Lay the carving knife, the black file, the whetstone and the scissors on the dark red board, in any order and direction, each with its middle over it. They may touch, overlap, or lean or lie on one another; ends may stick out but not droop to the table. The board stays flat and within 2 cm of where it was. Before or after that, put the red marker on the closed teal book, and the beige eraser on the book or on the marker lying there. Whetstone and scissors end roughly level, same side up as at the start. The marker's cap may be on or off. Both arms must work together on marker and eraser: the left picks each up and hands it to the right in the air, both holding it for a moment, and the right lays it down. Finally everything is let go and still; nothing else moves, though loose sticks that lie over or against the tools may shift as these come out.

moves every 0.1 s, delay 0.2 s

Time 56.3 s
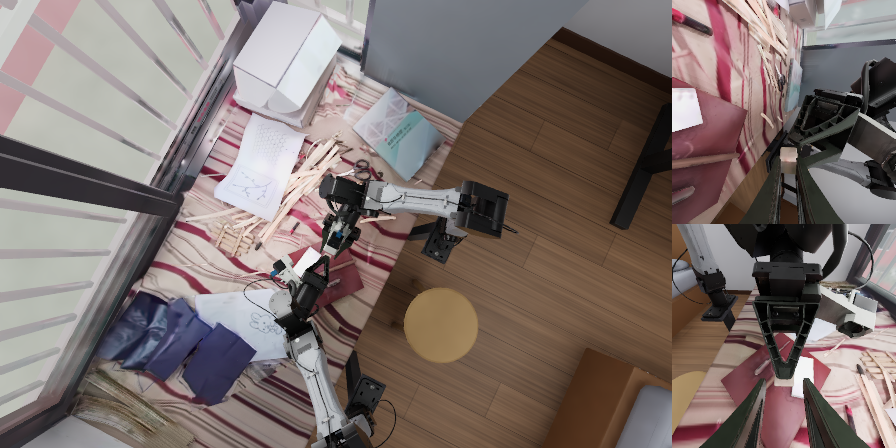C586 R492742247456535417412500547039 L495745244544540580519409536015

R499505500
R499505500
R499505500
R499505500
R499504500
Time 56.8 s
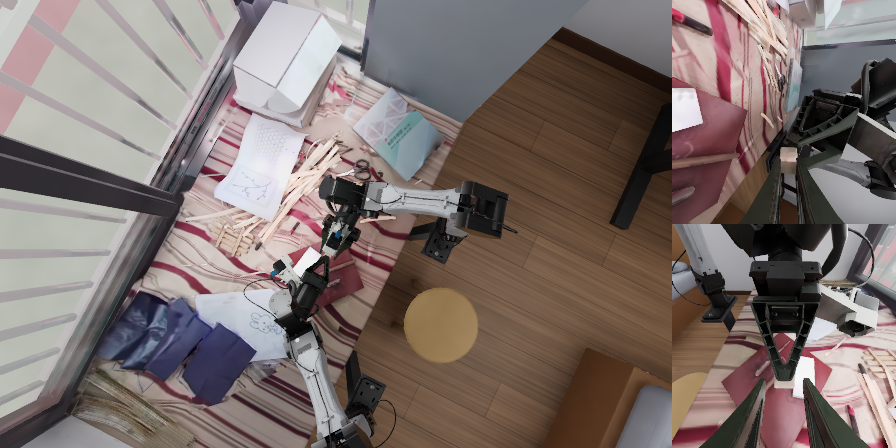C586 R492742247456535417412501547039 L495745244544540580519409536015

R499503500
R499503500
R499502500
R499502501
hold
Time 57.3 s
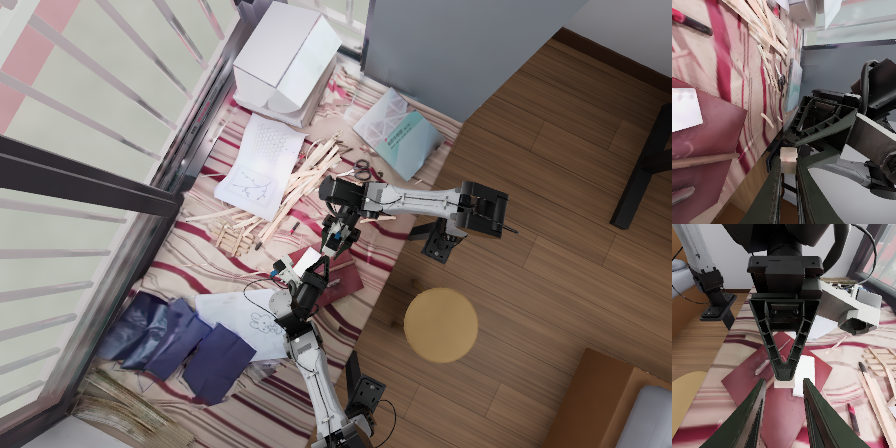C586 R492743247456536418412501548039 L495745244544540580519409536015

hold
R499498500
R499498500
R499498501
R499498500
R499498500500500501470
R499498500500500501470
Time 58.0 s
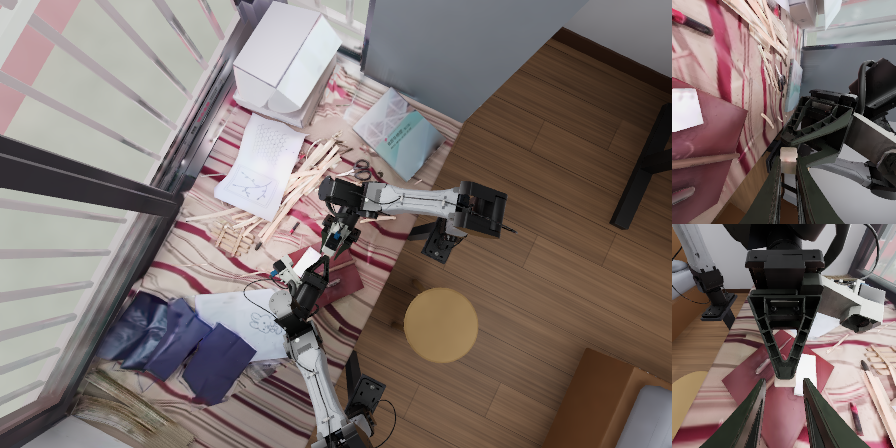C586 R492744247456537418412503548039 L495745244544541580519409536015

R499498500500500501486
R499498500501500501491
R499498500500500501491
R499498501500500501491
R499498500
R499498500
R499498500
R499498500
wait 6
L500500499500500500514
L500500499500500500506
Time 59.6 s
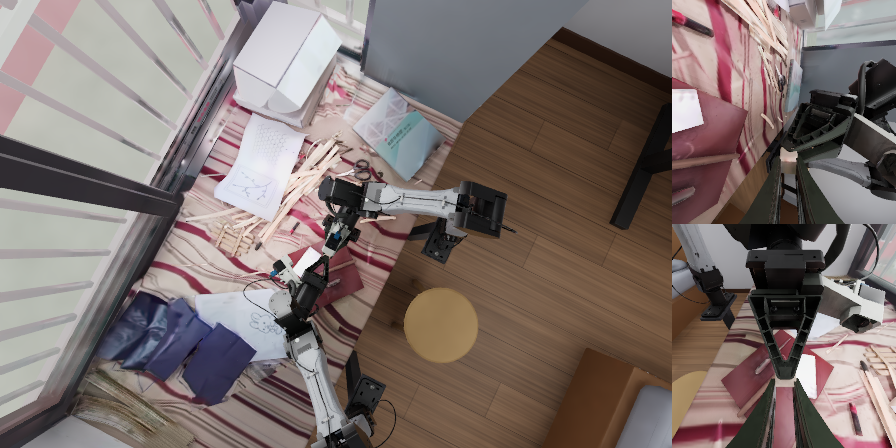C586 R492744247456537418412502548018 L495745244543541580519409536015

L501500499500500500518
L501500499499500500511
L499498496499500500507
L496496492
R502498504 L492492486499500502500
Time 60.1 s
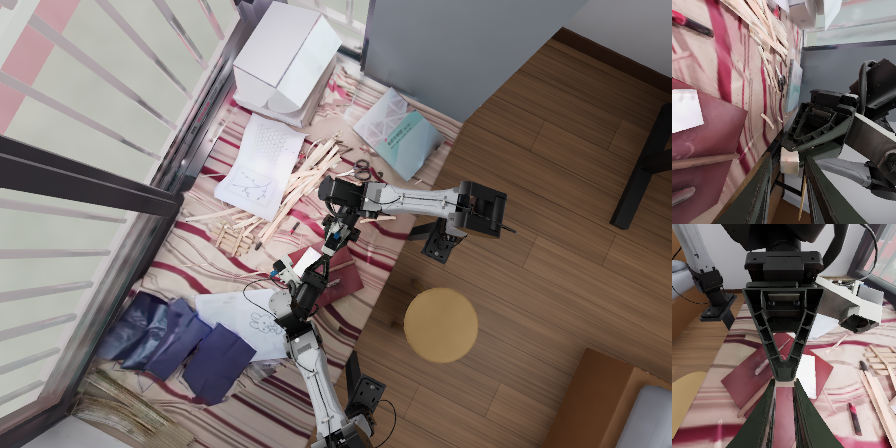C586 R492744247456537418412502548018 L495745244543541580519409536035

R504497507 L487487480499499503500
R511496521501504500490 L483486485494498511506
R515494534502507501490 L478490493490496517506
R523497553503515500490 L478494513485495528510
R529503561504520499490 L477500525481494535508
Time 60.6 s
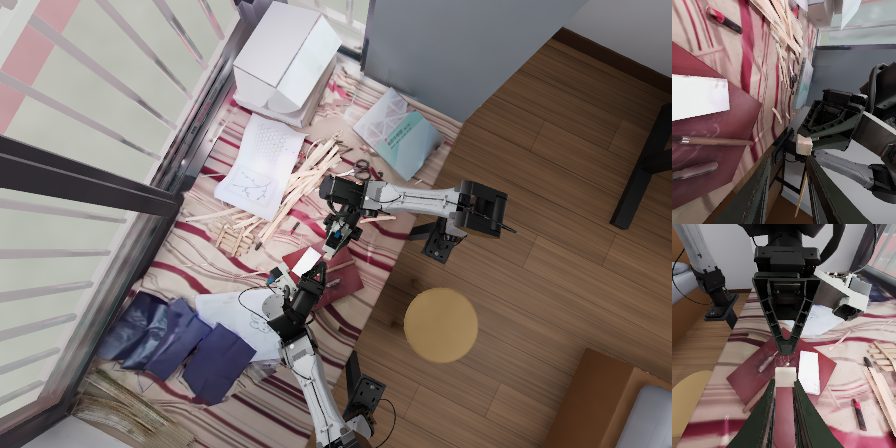C586 R494744249456538419413506549018 L492747238542550575519414547039

R537513567505526496490 L478513533475494539511
R542524567504529491490 L477526532471492540508
R543529569505531489490 L472529530469490541511
R543531569505532488490 L469525529469489542508
R544531568504532487490 L468521527472490540509
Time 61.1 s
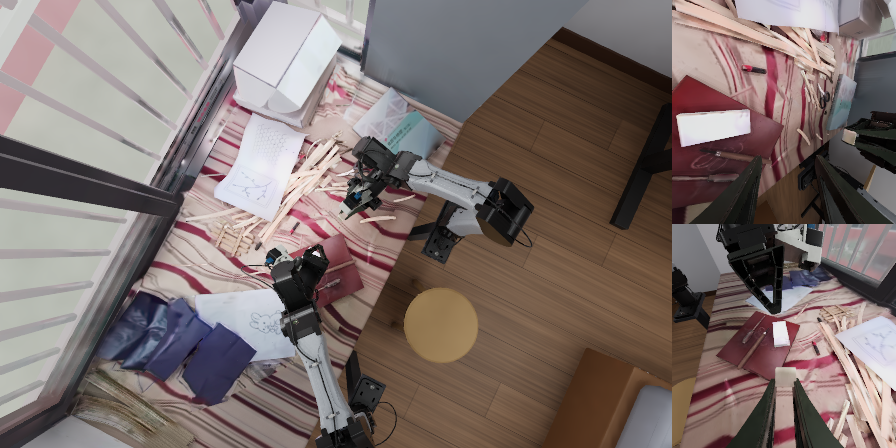C586 R505743277433543439435506576018 L487749248514582555545445570057

R545532567503532486490 L468520525475490538506
R545532566503532486490 L469522518482492530505
R545533565502532486490 L471522514488493524500
R545534566501533486490 L477520506493494515500
R546536565499534486490 L482518504497496510500
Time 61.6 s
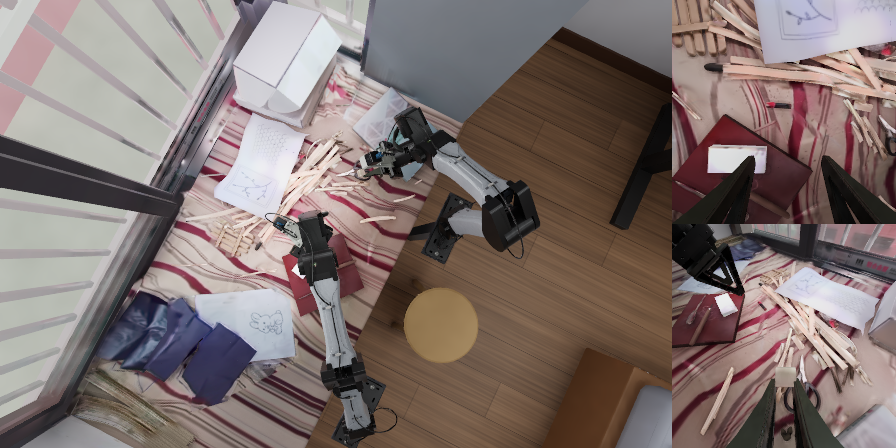C586 R520749309419554478476504597018 L480760260475594523553493585070

R544541559496533486490 L489513501498497506500
R542542553495531487490 L491511499498498504500
R534545537494525489490 L494512496497498503500
R528548524493519491490 L495511496497499502500
R520547507492512493490 L496510495496499502500
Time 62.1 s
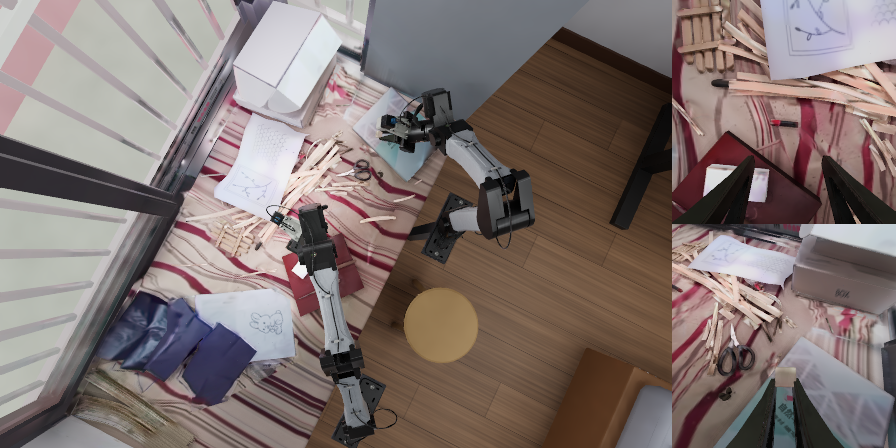C586 R534757337423562515516496599018 L475765263466592521551499586070

R516546496491508494490 L497511494496499502500
R513537491492505495490 L497510494496498502500
R512529490493504496490 L497510494496498502500
R511523489494503496508 L498510494496498502500
R511521489494503497500 L498508495497499501500
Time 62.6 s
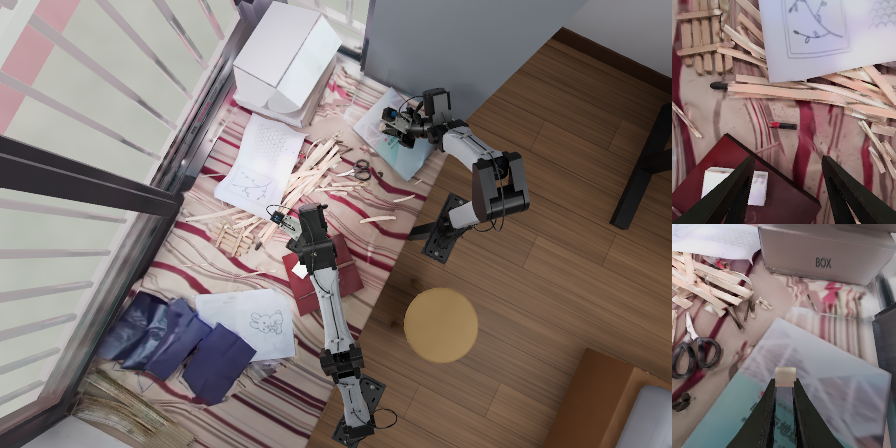C586 R538767343428566522527496596018 L475765264465591521551500586070

R511520490494503497514 L499505495
R511519490494503497506 L500503497
R511519490494503497509
R511519490494503497505 L500497501
R510515493495503496500 L500497501
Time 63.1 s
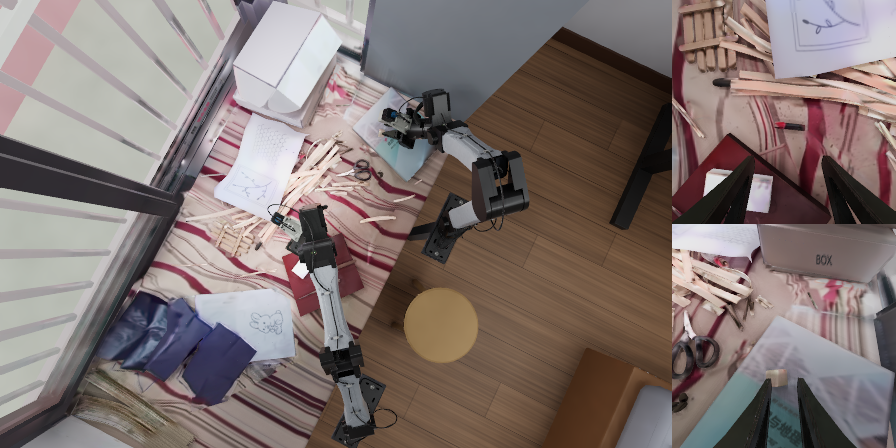C586 R538767343428566522527497596028 L474768262464592517551504586070

R507506499497502497500 L500497501
R504488501 L500497501
R504475502 L500497501
R501461499504494496505 L501497501
R498453496508489494505 L500497501
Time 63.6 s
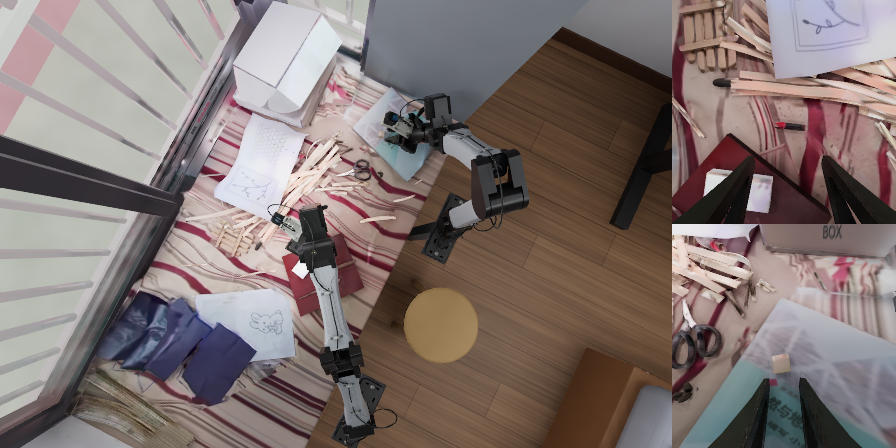C586 R541772339431570518530504595032 L474768262464592517551504586070

R488452495515479489513 L500497501
R480459491518472484511 L500497501
R473468484519465480517 L500497501
R474473483519462478512 L500497501
R475474484519461477517 L500497501
